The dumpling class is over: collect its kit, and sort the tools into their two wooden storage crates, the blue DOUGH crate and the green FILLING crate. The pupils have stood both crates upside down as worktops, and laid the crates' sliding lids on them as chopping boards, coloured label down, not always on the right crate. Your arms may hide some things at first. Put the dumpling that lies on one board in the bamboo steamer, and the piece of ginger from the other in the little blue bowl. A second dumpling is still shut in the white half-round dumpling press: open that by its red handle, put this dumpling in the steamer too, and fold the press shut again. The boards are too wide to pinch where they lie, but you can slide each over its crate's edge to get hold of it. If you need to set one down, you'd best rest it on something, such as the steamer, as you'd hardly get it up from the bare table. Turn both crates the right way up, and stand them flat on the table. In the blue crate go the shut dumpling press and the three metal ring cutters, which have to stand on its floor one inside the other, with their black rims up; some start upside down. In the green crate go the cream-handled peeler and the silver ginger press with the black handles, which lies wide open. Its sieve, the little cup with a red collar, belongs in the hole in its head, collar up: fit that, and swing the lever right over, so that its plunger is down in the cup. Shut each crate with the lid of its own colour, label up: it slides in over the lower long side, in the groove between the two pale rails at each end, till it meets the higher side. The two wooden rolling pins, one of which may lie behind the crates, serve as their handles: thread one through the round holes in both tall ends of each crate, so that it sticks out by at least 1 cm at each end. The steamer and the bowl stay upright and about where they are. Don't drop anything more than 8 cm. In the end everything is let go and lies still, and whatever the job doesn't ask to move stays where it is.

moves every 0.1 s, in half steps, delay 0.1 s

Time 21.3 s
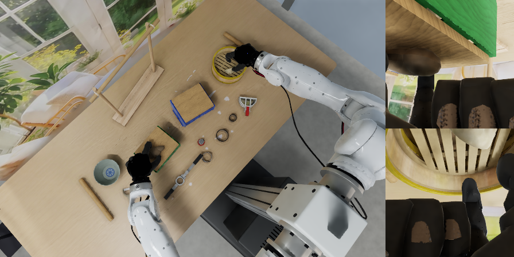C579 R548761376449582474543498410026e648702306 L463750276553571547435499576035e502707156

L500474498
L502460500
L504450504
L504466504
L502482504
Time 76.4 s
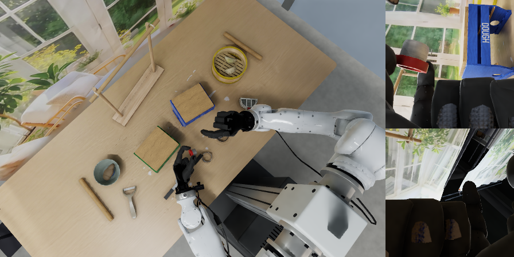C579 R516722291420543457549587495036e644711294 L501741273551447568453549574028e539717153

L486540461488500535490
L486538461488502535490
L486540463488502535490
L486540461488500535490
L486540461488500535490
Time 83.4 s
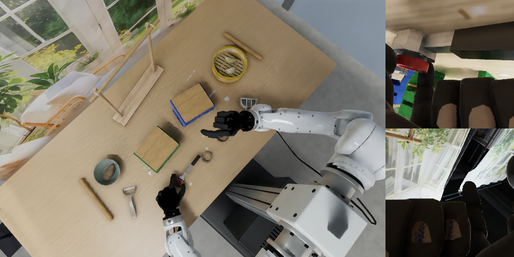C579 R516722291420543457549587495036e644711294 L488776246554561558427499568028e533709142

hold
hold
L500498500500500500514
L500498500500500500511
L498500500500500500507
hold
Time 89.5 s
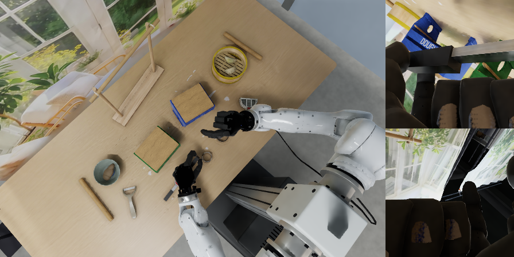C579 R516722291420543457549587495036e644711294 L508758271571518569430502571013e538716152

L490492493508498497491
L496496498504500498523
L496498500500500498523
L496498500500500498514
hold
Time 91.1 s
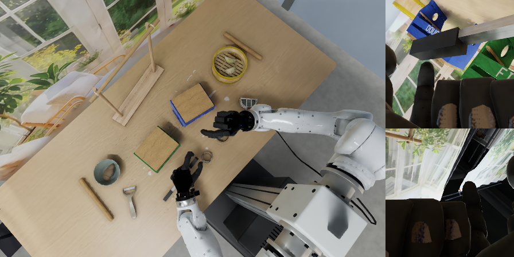C579 R516722291420543457549587495036e644711294 L508751268568524569431493572029e539714148

L529480482500504538507
L529482484500502538507
L529486484498502538505
L529486486498504538500
L527488488498504538500
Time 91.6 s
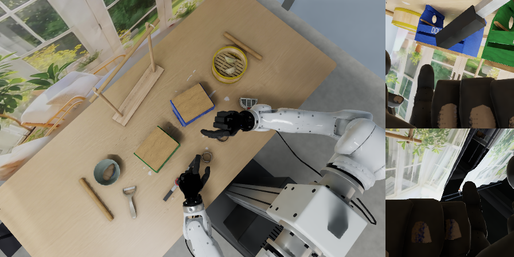C579 R516722291420543457549587495036e644711294 L514749264558547566438473574036e541709141

L527490488498504538500
L525492488498506536505
L523492489498506536505
L519494491496506538505
L517494491494506538500
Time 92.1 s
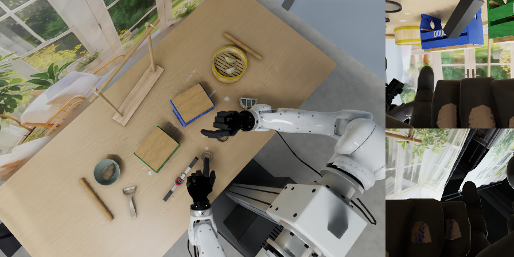C579 R516722291420543457549587495037e644711294 L518749260540568562454457578041e540705136

L514494493494506536500
L512496493494506536500
L510500493494506538505
L510500495492506538505
L508500497492504536500
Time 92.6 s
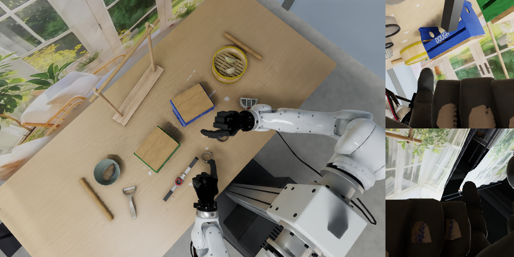C579 R516722291420543457549587495037e644711294 L520751258517582554475451583045e538701132

L506500498492504536500
L504504500490506535500e480490493
L502504502490506533500e478492495
L498504506490506535506
L496506508488506535506
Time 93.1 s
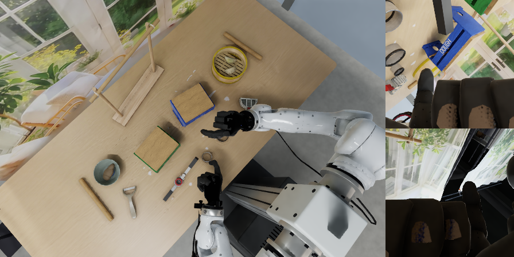C579 R516722291420543457549587495037e644711294 L519754257490589545495455589048e535700131

L491508511486504533500
L489512513486504533500
L485512517486504533500
L483514519484502533500
L481516521484502533500
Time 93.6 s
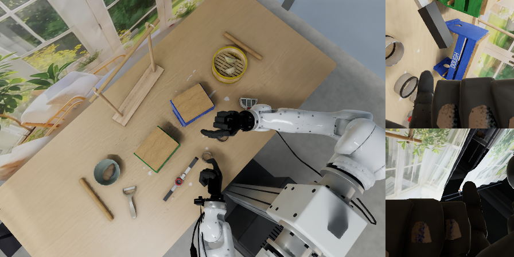C579 R516722291420543457549587495037e644711294 L515759259463587531510471595050e532703134

L483518523484504531500
L473520518484502527500
L467520514487500523500
L463512510493500512500e469508516
L466506504e465498508
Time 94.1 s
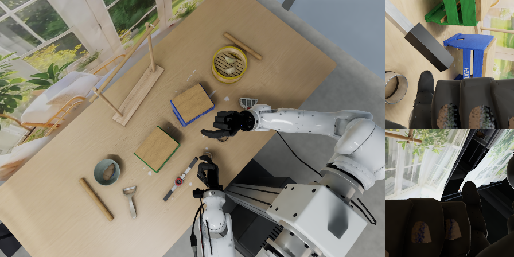C579 R516722291420543457549587495037e644711294 L508763263445581522517485597050e529707139

L472502500
L486502501
L485478487
L478456471502500498500
L472440464506500498500
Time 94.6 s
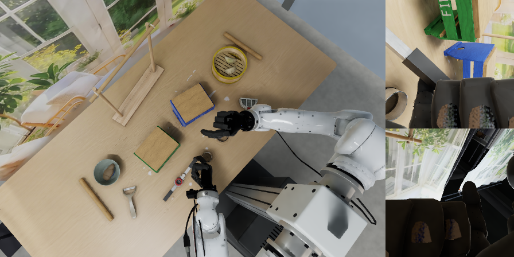C579 R516722291420543457549587495037e644711294 L502760260446581521516485598050e523703137

L470440460508500499500
L467450456508502497500
L463458452506502496500e465428458
L474474468e476452474
L476484468504500500500
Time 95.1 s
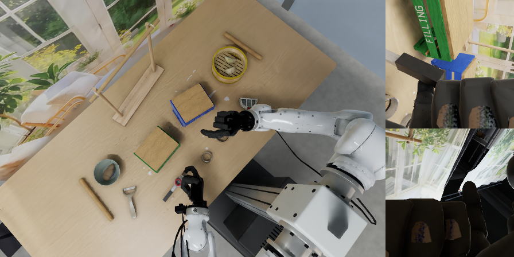C579 R516722291420543457549587495037e644711294 L493750249448581525516481597050e517689127

L469486456506500496500
L474494462
L471508458502500498500
L463512450504500496500
L467516458
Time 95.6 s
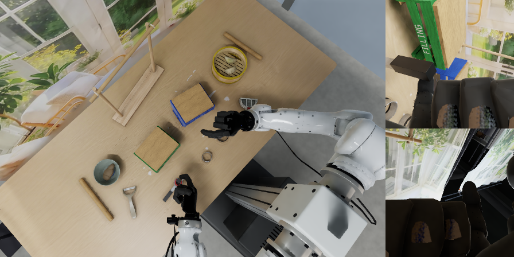C579 R516722291420543457549587495037e644711294 L486748240451582530516474595050e515680123

L470522460500498498500
L467528454504500496500
L470528460e492486497
L474534464502498498500e494498502
L472544460504500496500
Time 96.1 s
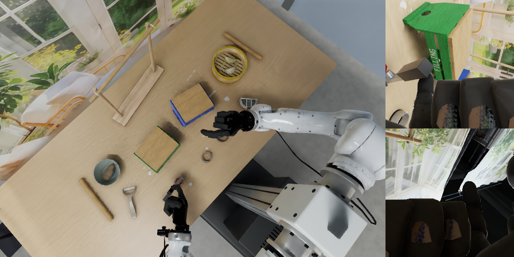C579 R516722291420543457549587495037e644711294 L479754230452581533516471594050e514677122

L478540467
L482540475500498498500
L485542479504498496500
L485540479
L491528487502498498500
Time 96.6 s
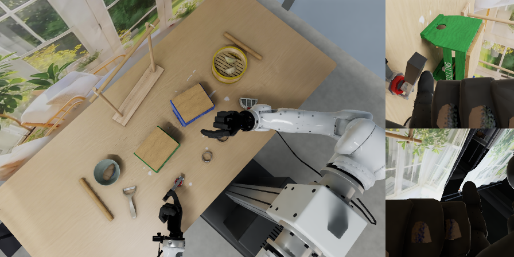C579 R516722291420543457549587495037e644711294 L474763225454582534515469594050e515681124

L495524492
L495530490502500498500
L497528492
L496524494
L498518496500498498500
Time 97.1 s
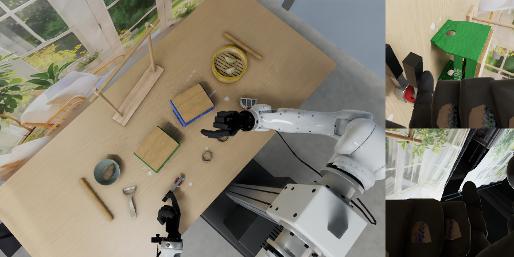C579 R516722291420543457549587495037e644711294 L473768223455582536515467593050e516685126

L498518496
L500518496
L500518498502500498500
L500518498
L500514498
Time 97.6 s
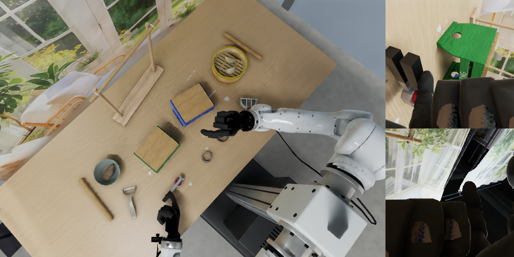C579 R516722291420543457549587495037e644711294 L473772223456582536514466593050e517688127

L502508498
L502504498
L502504498
L502504498
L502504498
L502504498
L502504498
L502504498
R481498509486498497500 L506482500
R461496518472496494500 L508460504498500498500
R450494523466496494500 L519454521496500494500
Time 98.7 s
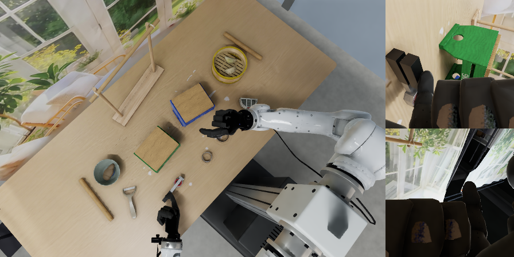C579 R513722293422540452551585487037e641713294 L473770222456583535513467594051e516687127

R448496525466494494500 L528460536495498492500
R452496523470494494500 L543474549491498485500
R455496521472496494500 L552480557489496483500
R467498514480498495500 L543482551493498488500
R471498512482498497500 L545482553495498488500
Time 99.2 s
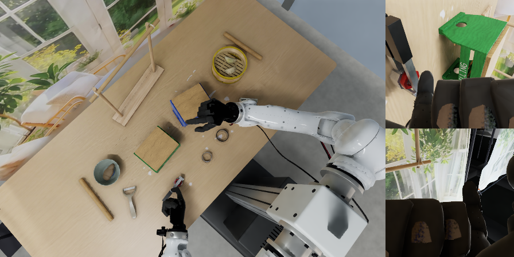C579 R502721299426530440557576468037e631717294 L482766231465590525506476597051e515684125

R469496514480496497500 L548488557491496483500
R467496516478496495500 L556484566491496481500
R479498509488498497500 L535482544497498490500
R479498509488498497500 L535484546499496490500
R471498514480498497500 L545494553493494488500
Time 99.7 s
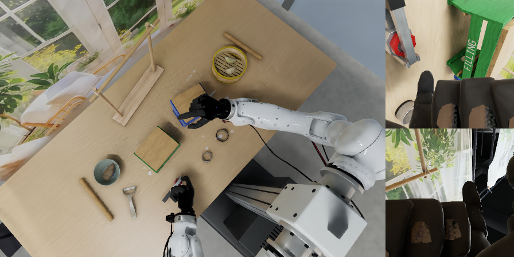C579 R495720301429522433561568458037e624718294 L491766241475596514499486599051e516691129

R467494516478498497500 L556490568493494484500e508550535
R479498511488498497500 L533488544499496490500
R479498511488498497500 L533490544501498492500
R471498514480498497500 L543500551495494490500
R467494516478496497500 L552498563497492486500
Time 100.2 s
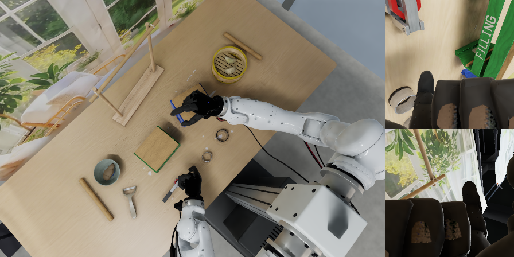C579 R488720304431513429563558449037e618719294 L501767253485599506492493599051e519701136

R479496511488498497500 L533492544501496490500
R492498505 L532496540501496492500
L535504544497492492500
L541508549497492490500
L530506538499494492500
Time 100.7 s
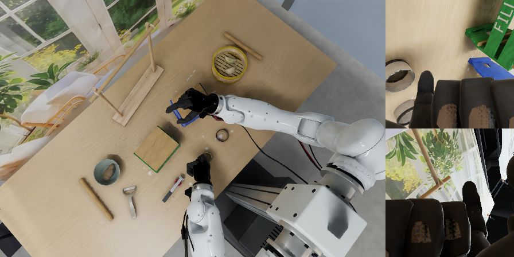C579 R486719306432510428565555447037e615719294 L511768265493600503485496599051e525711146

L524506530498496494500
L519506523498496496500
L515504519498496496500
L511504515
L511502513498498496500
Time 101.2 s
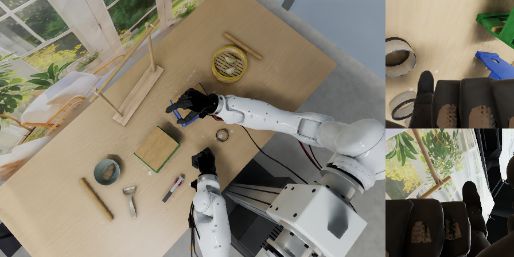C579 R486719306432510428565554446037e615719294 L515769270497600502482498598051e529716152

L509502513
L509502513500498498500
L509502511500496498500
L507502508
L504500506
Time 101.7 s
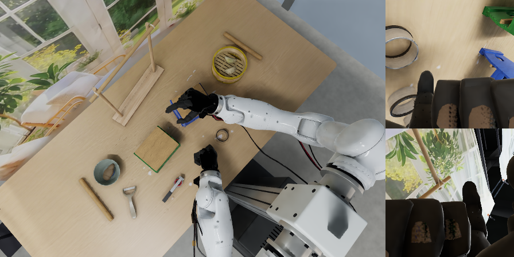C579 R486719306432510428565554446037e615719294 L518770273499600501480499598051e530717155

hold
hold
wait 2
L498512500
L498522502
L500522500
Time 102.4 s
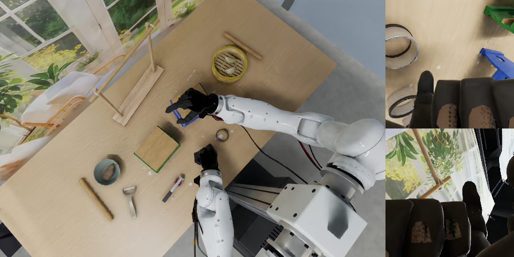C579 R486719306432510428565554446037e615719294 L518772273499600501479499598051e531718156

L502516500
L502514500
L502516500
L500516502
L500514500
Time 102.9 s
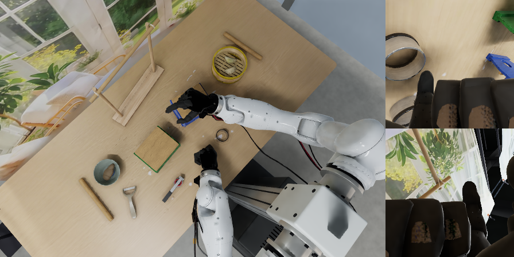C579 R486719306432510428565554446037e615719294 L518776273499600501479499598051e531718156

L500512500
L500508500500500498468
L502502502498500498468
L500498502500500500484
L500498500500500500484
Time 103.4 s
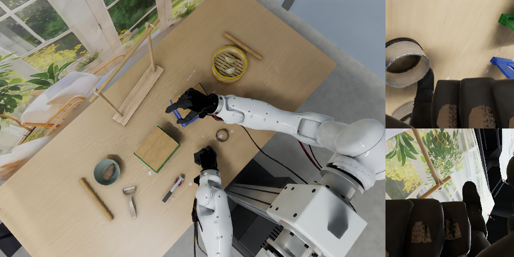C579 R486719306432510428565554446037e616719293 L518778274500600500479500598040e530718157

L500500500500500500484
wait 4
R526502504486498497500 L500470500504502496490
R552502507474494494500 L498440502508502493490
R540504503484496495500 L494448506508500497490
R540502501482496495506 L493454510517502491490
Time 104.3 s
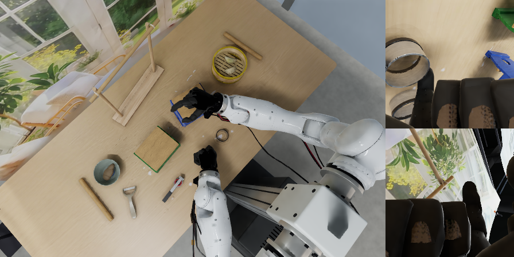C579 R493720307434502425568545441038e623719292 L518770274505600505480496598040e529717154

R554502499470494494506 L493448510527504482490
R562510498468494492506 L485444509531504478490
R557512492468494492500 L485450509531504478490
R551514487468494492505 L485458509529502478490
R549516485468494492500 L484466505527502478490
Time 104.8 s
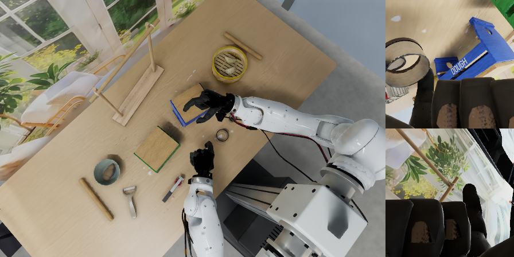C579 R505722306437486424573523435046e633717290 L517758277524592530481474595040e527715151

R543520479466494494500 L486466505527502478490
R540522476466494494500 L486466505527504478490
R536526470466494492500 L486464507529504478490e484498505
R532526468468494492500 L483464509529502478490
R528530462466494492506 L485466509527504478490
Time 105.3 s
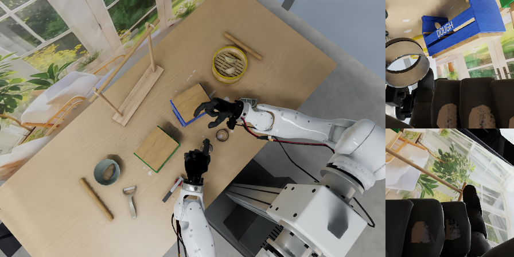C579 R515728301439467428576499435047e642715286 L514747279544574552477454585040e525714152

R525532459466494494506 L487466509527504478490
R519532457468494494500 L487466511527502480490
R512528463472496494500 L489472509523502481490
R510526469478498495500 L492478507519502485490
R508520474482498497500 L494482506515502489490
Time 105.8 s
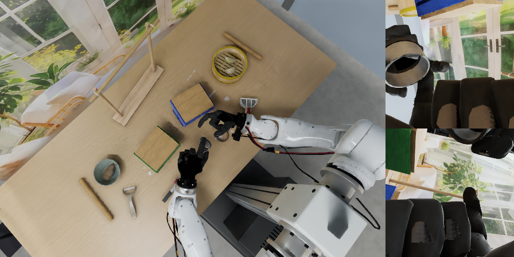C579 R519735293439453436578479441052e646714282 L512738281557551565470440574040e524716156

R507518480486498497500e504498500 L498486506511502491490
R505514484490498497500e504498502 L498488506508502493490
R505512484490498497500 L498490504508500493490
R503510486490498499500 L498490504508500495490
R503512484490498497500 L500492504506502494490
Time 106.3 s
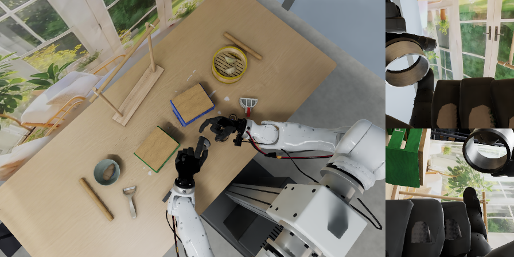C579 R520739289439447441578471445052e646714280 L511735282561541568467436569040e524718159

R503510486492500497500 L498490504506502494490
R503506488 L498492504506500494490
R502502494 L500496502
hold
hold
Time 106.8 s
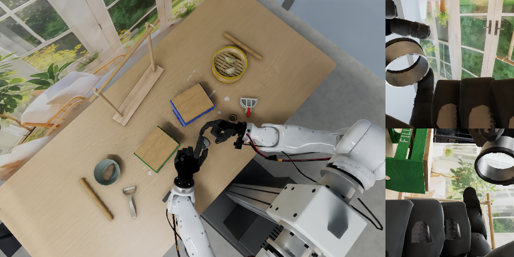C579 R520740287438446443578469446052e646715279 L511734282562537569465435567040e524718160

hold
R493492492496500502500
R485486485
R475476476
R472470474
R481478483498500502466
R494490494498500502466
